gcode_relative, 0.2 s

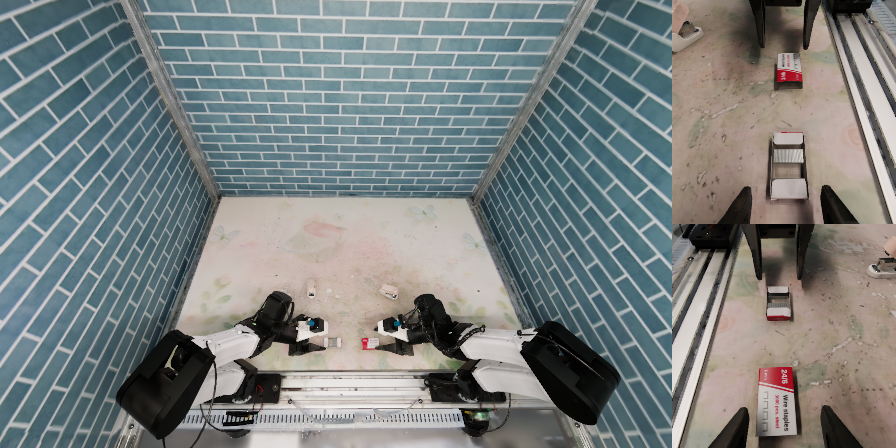R 123 -75 39, 3 86 -52, 100 -2 3, 48. L 122 95 34, 0 -84 -55, -100 0 -1, 47. Camera -133 65 884, 63 -1 -77, -1 -100 1

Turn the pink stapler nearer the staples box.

T1 G91 G1 X28.8 Y-20.7 Z19.8 A-3.5 B1.0 C-9.7 S48.3
T2 G91 G1 X0.4 Y-0.1 Z3.1 A-0.1 B-0.2 C0.1 S48.2
